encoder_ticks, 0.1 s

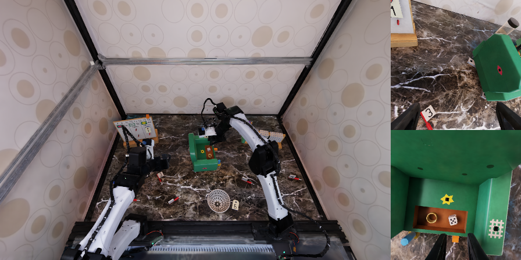R joints 25 138 137 -80 -23 -74, 420 -30 126, -5 43 -90, 98 20 4, 25. L joints -9 52 36 -23 11 -16, 287 228 175, 74 -31 -60, -12 -93 34, 95. Camera -123 63 884, 64 -1 -77, -1 -100 1
2334,3617,3609,1137,1781,1203,25,1945,2635,2463,1788,2176,1865,95

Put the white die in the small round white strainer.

2343,3648,3610,1134,1795,1206,25,1945,2635,2463,1788,2176,1865,95
